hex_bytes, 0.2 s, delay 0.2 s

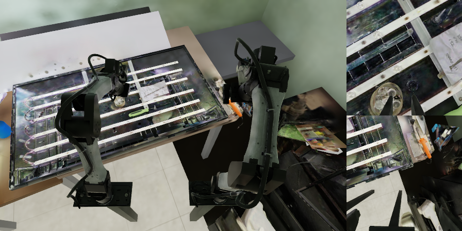R 246 584 448, 0 90 43, 100 -1 3, 92. L -227 807 643, 9 88 47, 98 0 -18, 20. Camera 881, 2 85 53, 100 -2 0

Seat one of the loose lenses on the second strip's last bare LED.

80080080080080080000079F7BD84B8227B17B4C33
